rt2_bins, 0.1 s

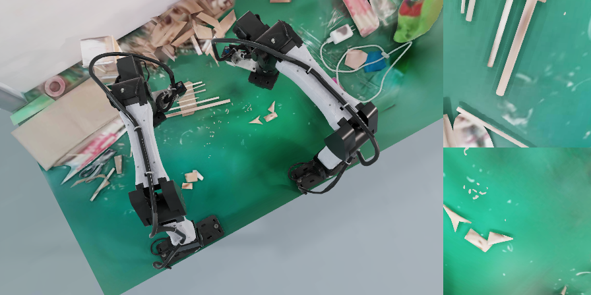R 294 -164 191, -1 0 -100, 66 -75 0, 40. L 358 146 137, -1 -1 -100, -100 -8 2, 39. Camera 87 71 1225, 9 -5 -99, -48 -88 0

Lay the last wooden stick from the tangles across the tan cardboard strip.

0 128 128 128 128 128 128 143 121 137 132 128 130 136 144
